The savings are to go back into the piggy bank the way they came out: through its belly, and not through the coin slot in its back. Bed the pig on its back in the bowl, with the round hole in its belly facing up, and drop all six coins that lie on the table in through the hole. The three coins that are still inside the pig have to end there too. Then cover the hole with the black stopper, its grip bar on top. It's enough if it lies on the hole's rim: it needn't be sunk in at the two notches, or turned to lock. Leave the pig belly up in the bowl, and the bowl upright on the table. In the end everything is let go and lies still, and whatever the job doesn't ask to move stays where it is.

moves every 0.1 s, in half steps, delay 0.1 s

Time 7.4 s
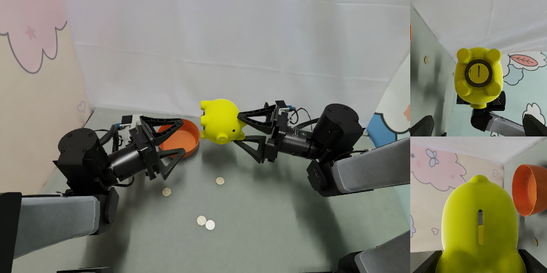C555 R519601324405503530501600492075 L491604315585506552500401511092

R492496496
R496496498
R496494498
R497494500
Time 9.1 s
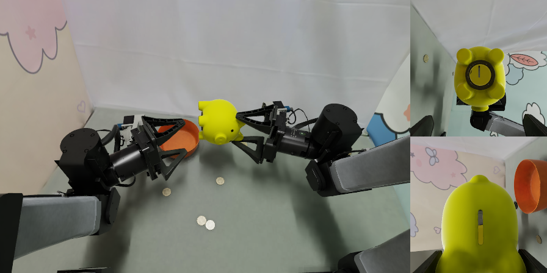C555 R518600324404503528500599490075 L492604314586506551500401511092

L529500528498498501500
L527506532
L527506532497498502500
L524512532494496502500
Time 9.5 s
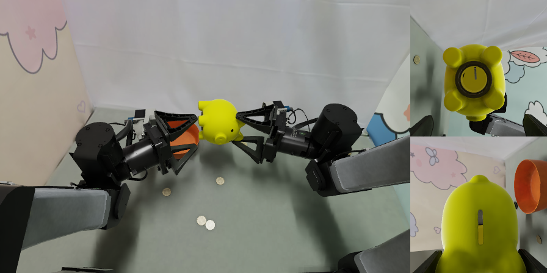C555 R518600324404503528500599490075 L498603317587505549501400508092

L523512530494496502500
L512514523494496502500
L505512516494496502500
L498512511494496502500
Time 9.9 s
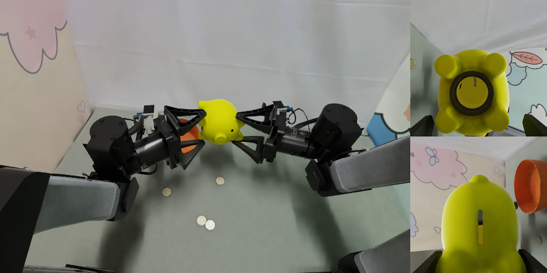C555 R518600324404503528500599490075 L501603320587506550502400509092

L499510508
L499508508
L500508507
L499506506
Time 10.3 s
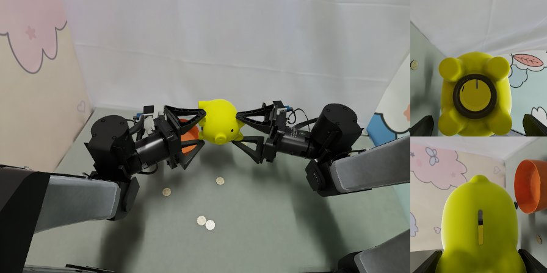C555 R518600324404503528500599490075 L501604321586507551502401510092

L500508503
L501504502
hold
hold
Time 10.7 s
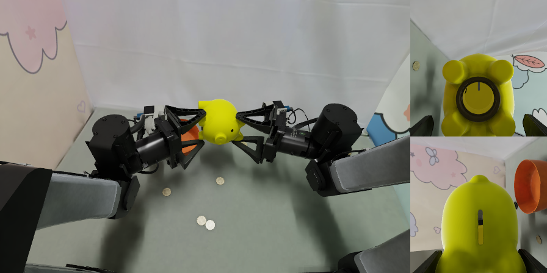C555 R518600324404503528500599490075 L501604321586508551503401511092

hold
L500502500500502500460
L500502500500502500460
L499500498500500500479
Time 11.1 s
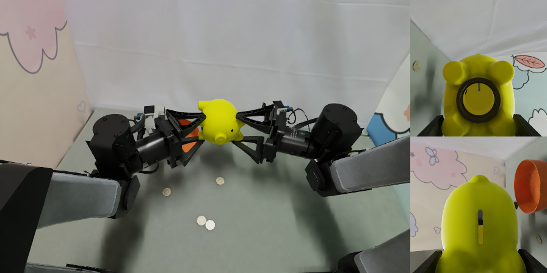C555 R518600324404503528500599490075 L501605321586508551503401511069

L499498498502500499482
L499498498502500499482
L499500498500500500482
hold
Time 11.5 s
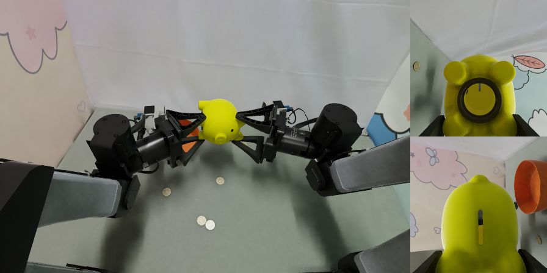C555 R518600324404503528500599490075 L501605321586508551503401511068

hold
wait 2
R502500499500500500514
R502500499500500500513
R502500499499500498510
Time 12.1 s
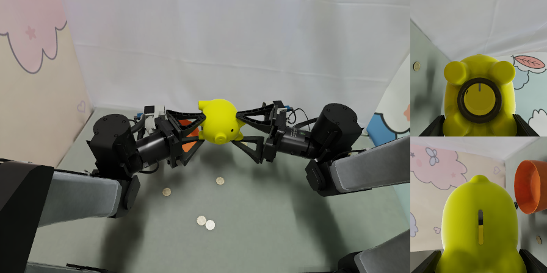C555 R518600324404502528500600490083 L501605321586508551503401511068

R500504500
hold
hold
R524496495500500497500 L480494497502502503490
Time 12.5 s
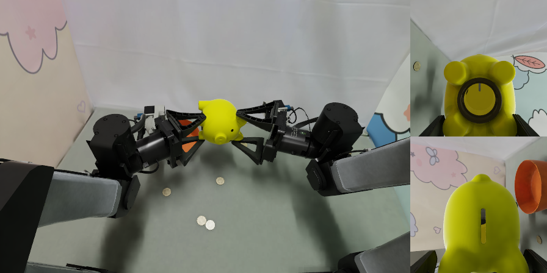C555 R518600324404503528500600490088 L501605321586508551503401511068

R546488488501500494500 L460490497502502506490
R554480485507498480500 L463478498507508522490
R551478484516496465500 L473468500512514536490
R545468486536490448500 L489442506530524550490
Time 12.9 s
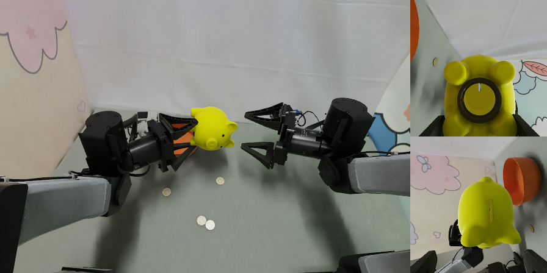C555 R524601322405514527507597475088 L496609319585521548510404525068

R548462497556484435500 L492424516545528556490
R553468507565482426500 L492428519550530563490
R558480517566480418500 L490440523549530565490
R562492516556482415500 L491448524549528568490
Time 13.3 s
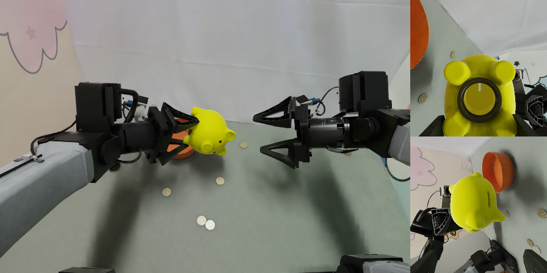C555 R529595317411541521537591481088 L493604318582544537538410522068

R568500514547484412500 L494456525547528569490
R571504511537488412500 L497466522542526569490
R572506509531490411500 L494476522537524569490
R572506506525492411500 L494484522532520569490
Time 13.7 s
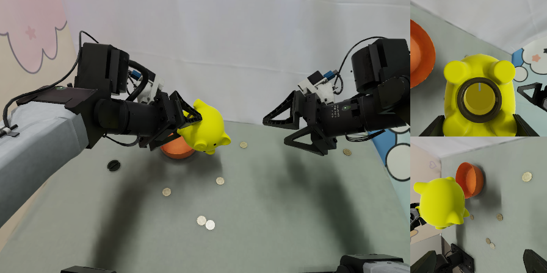C555 R538593317432569525572570502088 L490599318569565533568427501068

R574504505521494412500 L493490520530516570490
R576502505519496413500 L494496519527514570490
R579502505518498414500 L495498516527512570490
R574500505516500425500 L496500518529510568490
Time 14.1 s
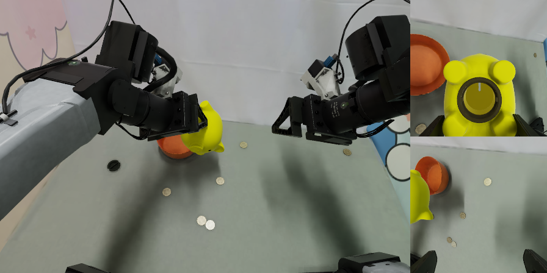C555 R545593315464588529593533514088 L490598318548581535588455484068

R569496505513502435500 L495500516530508570490
R554496505509504456500 L493500518527504562490
R536496505507506472500 L492498519527502555490
R524498505504506485500 L488494521521496537490
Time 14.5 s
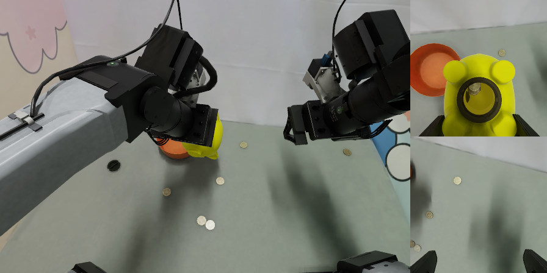C555 R552593315488593534598506518088 L491599317525588541595487471068

R514498502501504492500 L486490521514494522490
R510500500501504494500 L487490520510494513490
R508500501 L495490516506496508490
R506500501 L498490514505496504490
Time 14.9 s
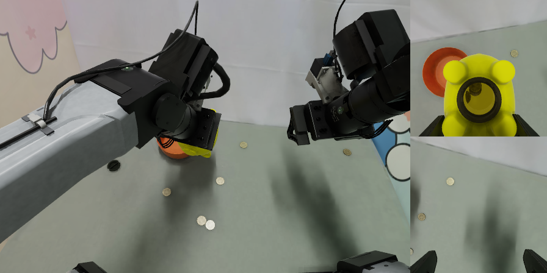C555 R553593316493593535599502517088 L490598318515588546596499471068

L500490513505498504490
L501490512
L503492508
L504494505
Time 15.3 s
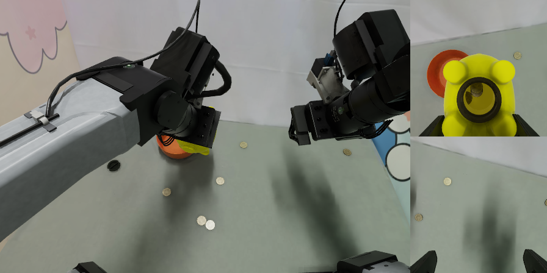C555 R554593316494593536599500516088 L489598320513587547596501472068

hold
hold
hold
hold
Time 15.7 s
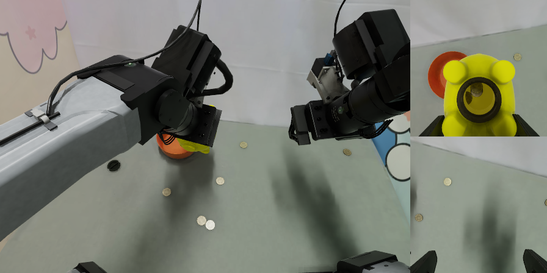C555 R554592316494593536599500516088 L489597320512587548596502472068

L481502522
L460506543
L445514559
L440522563
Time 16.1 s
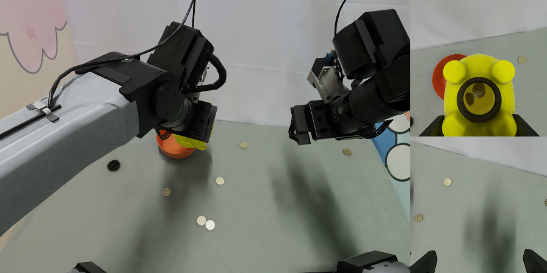C555 R554592316494593536599500516088 L486598324511587548596503473068

L456538548498506497490
L469552536498506497490
L484562515495508496490
L488580494489506498490
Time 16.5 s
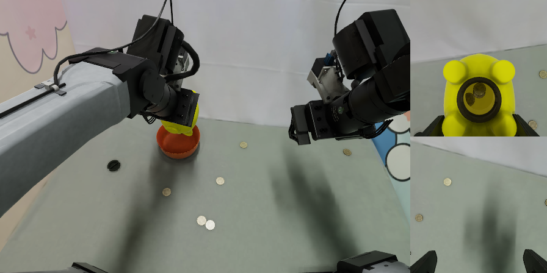C555 R554592316494593536599500516088 L478601335511585552597503475068

L491584482487504500490
L494576482489502498490
L492562483490502497490
L492556483490502497490
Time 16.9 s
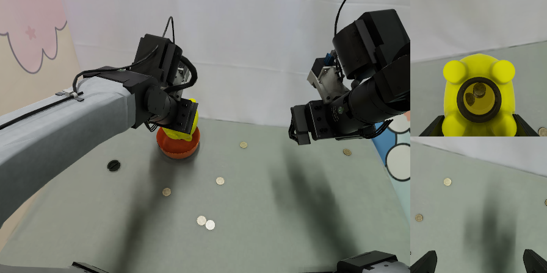C555 R554592316494593536599500516088 L478609336511586551596504473068

L493546480490500497490
L493538480489500498490
L491532482490500497490
L492530483492500499490
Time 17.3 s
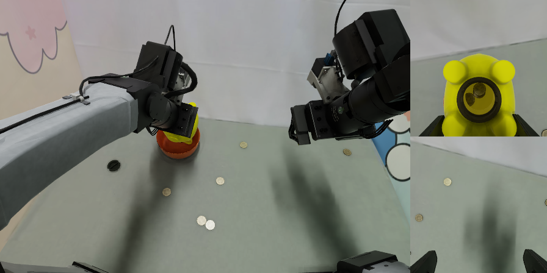C555 R554592316494593536599500516088 L478612335511586550596503473068

L492528483492500499490
L492528483492500499490
L494524485493500498490
L496514491
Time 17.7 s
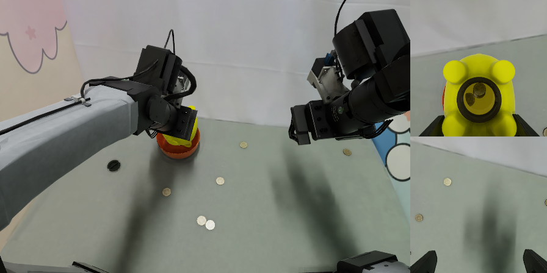C555 R554592316494593536599500516088 L477614334511587548596503473068

L499506496
L502502496
hold
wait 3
L502500499499500498514
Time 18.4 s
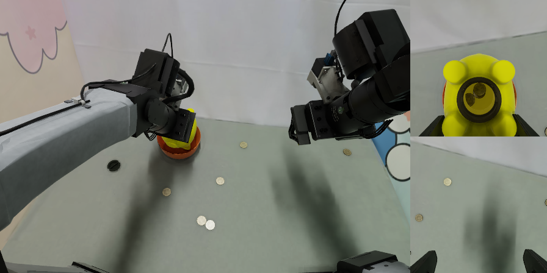C555 R554592316494593536599500516088 L477615334511587547596502473068

L502500499499502498514
L502500499500500500511
hold
L496500501
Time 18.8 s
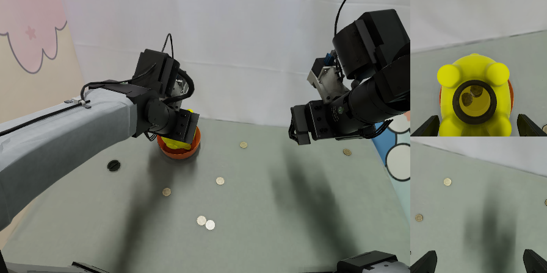C555 R554592316494593536599500516088 L478616333513587547596500472080

L496498501
L496472491500500503500
L493448480498504504500
L493416458492514509500
L495384454494526509500
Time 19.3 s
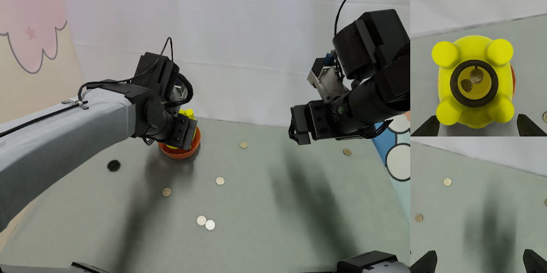C555 R554592316494593536599500516088 L476616327511592538596501471080

L493396428492536513500
L492426400488546514500
L493490395479550516500
L498536408479552516500
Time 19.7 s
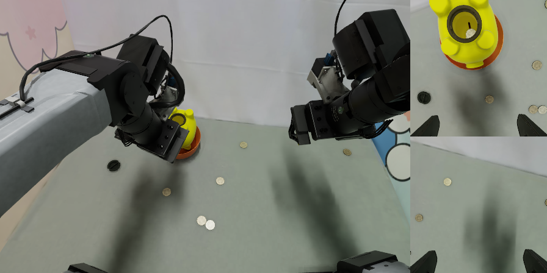C555 R554592316494593536599500516088 L471603312507597524590505456080

L502590436473552518500
L502622456466550521500
L505616484470546517500
L506610491472542516500
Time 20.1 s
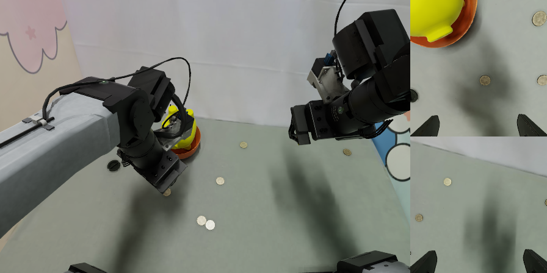C555 R554593316494593536599500516088 L469616304502600508577504436080

L504582492480532513500
L504564495487524510500
L502536496492516506500
L499518496495510504500
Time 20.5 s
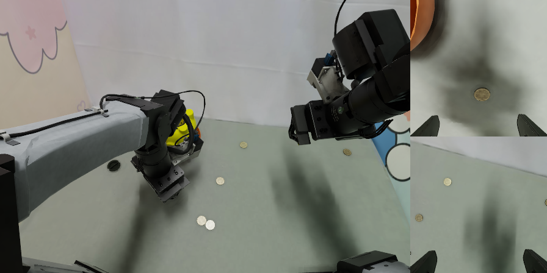C555 R554593316494593536599500516088 L470629305497600497566500425080

L500508497498506504500
L502506499
L502506499
L502506499
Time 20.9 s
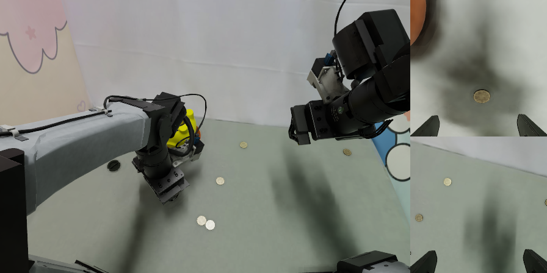C555 R554593316494593536599500516088 L470630305496600497565500424080

L502506499
hold
hold
hold
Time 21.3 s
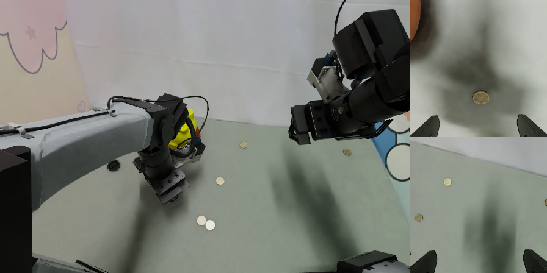C555 R554593316494593536599500516088 L470630304495600496564500423080

L502510499500500500460
L502520496500500500460
L500518493497500500481
L500518493
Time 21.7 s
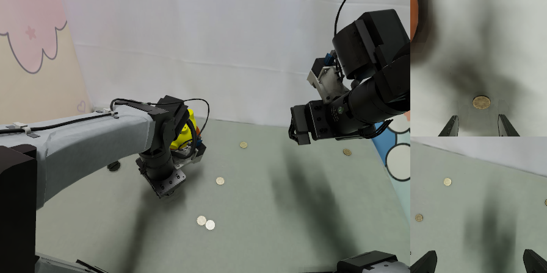C555 R554593316494593536599500516088 L470632305495600497563500423041

L500518497
L502520496
L500514493
L501512494
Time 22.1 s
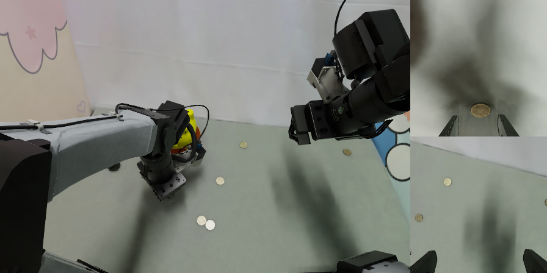C555 R554593316494593536599500516088 L470635304495600496563500423041

L502514496
L502518496
L501512494
L500506497
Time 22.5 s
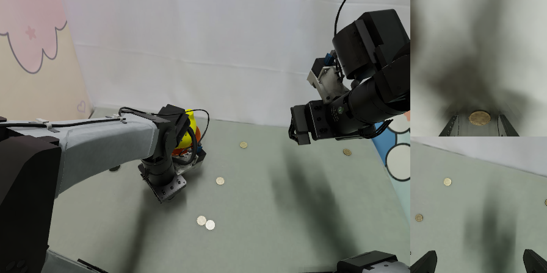C555 R554593316494593536599500516088 L470637304495600496563500423041

L500504497
L500504497
L500504497
L500504497
L500506497
L500504497
L500506497
L500506497
L500506497
L500504497
L500504497
L500506497
L500504497499498498471
L500504497499498498471
L499506496497498500486
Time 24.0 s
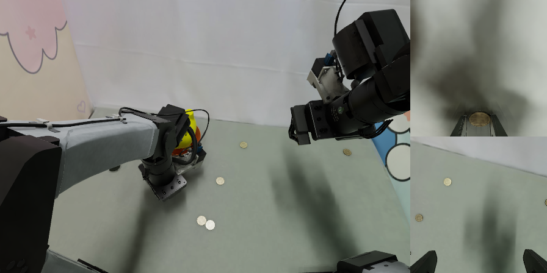C555 R554593316494593536599500516088 L470637304495600497563500422023

L500506493497498500491
L500504493497498500491
L500504493497500500491
L500474493499494498490
L501444494500490497490
L503390500510478493490
L511342524523468488490
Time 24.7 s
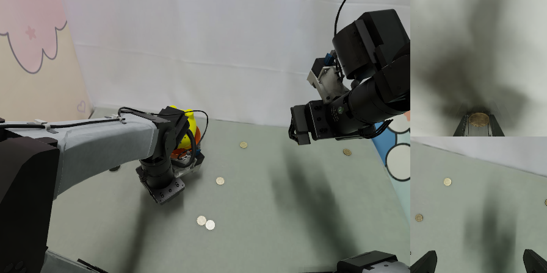C555 R554593316494593536599500516088 L469635300493599490565497424021

L521308554537458482490
L520304560537454482490
L524340595534450482490
L525372629531450481490
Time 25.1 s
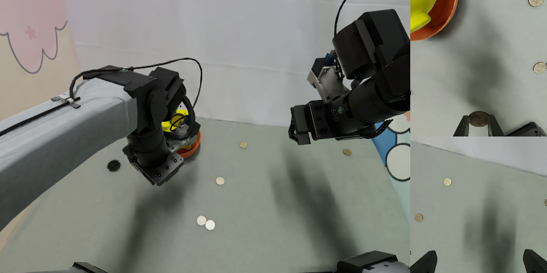C555 R554593316494593536599500516088 L471611303498600500577502436021

L524424652525450484490
L520466653516450485490
L517494635515456486490
L514500622518460487490
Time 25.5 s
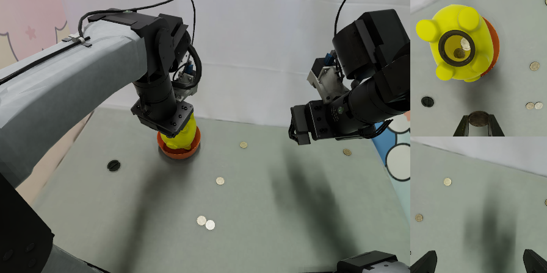C555 R554593316494593536599500516088 L476604324502599510589503455021

L509500588517470490490
L506500568514478492490
L498488544511486494490
L495476534511490494490
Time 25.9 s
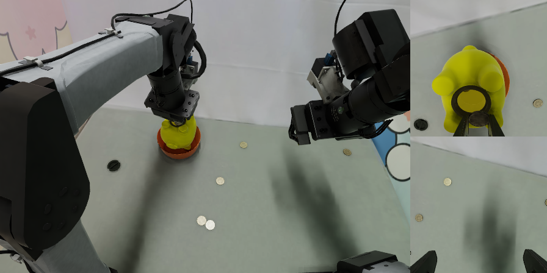C555 R554593316494593536599500516088 L479610335504599514594501467021

L495466526512492496490
L496464525512494496490
L498464524512494496490
L498464524512494496490
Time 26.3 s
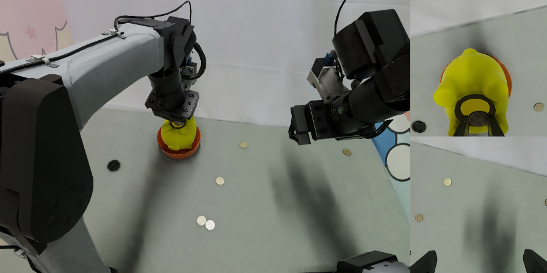C555 R554593316494593536599500516088 L479611336504599514595501469021

L497470520510496497490
L496480511506496498490
L496486505
L500488503
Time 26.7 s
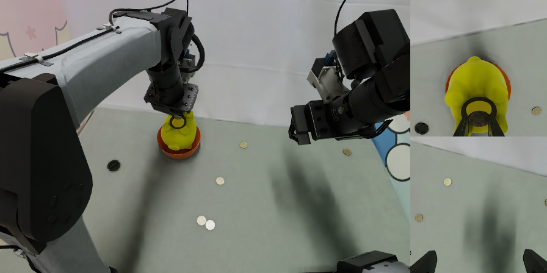C555 R554593316494593536599500516088 L478608339505598518596501471021

L500492500
L500494500
L500496497
L500496497
L499496498
L499496498
L499496498
L499496498
L499496498
L499496498
L499496498
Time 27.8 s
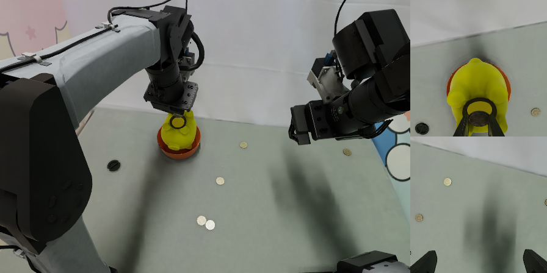C555 R554593316494593536599500516088 L478608339505598518596501471021

hold
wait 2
L500504493
L500508490
L498512484
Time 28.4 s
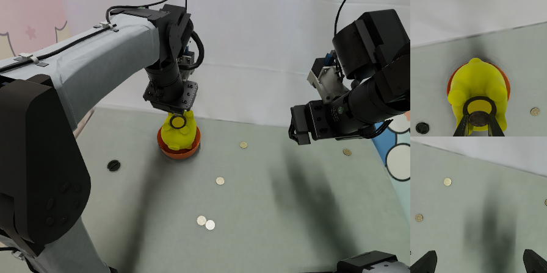C555 R554593316494593536599500516088 L478607339505598519596501471021

L498518484
L499522488
L501522492
L501522492
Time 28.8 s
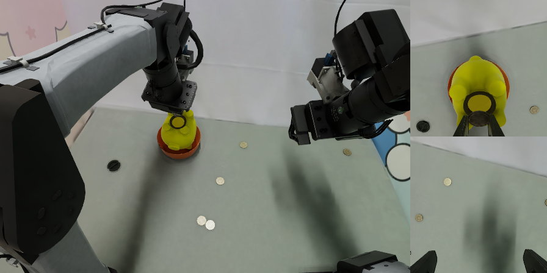C555 R554593316494593536599500516088 L478606338505598520596501471021

L501522492
L501522492
L500518493
L502512496
L502508499
